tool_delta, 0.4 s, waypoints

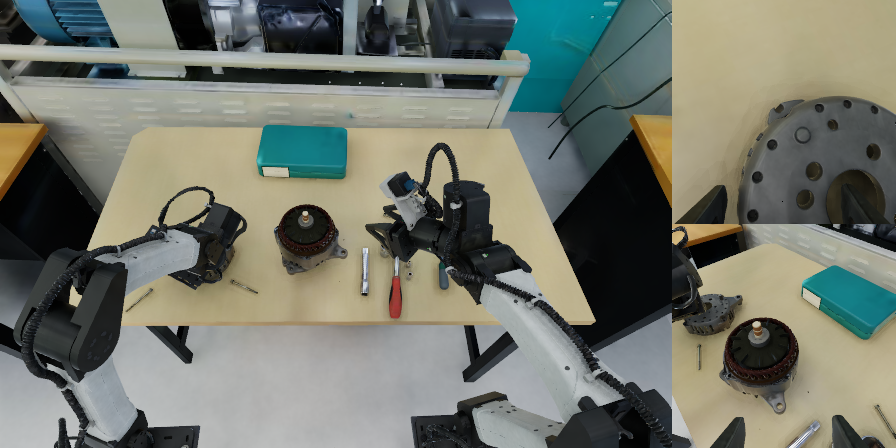R 94 600 428, -68 44 59, 66 0 75, 51. L -322 802 447, -50 78 37, 40 -16 90, 67. Camera 844, 2 82 57, 100 -2 0

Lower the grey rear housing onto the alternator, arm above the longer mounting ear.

R500500500500500500499 L500500500499500500460
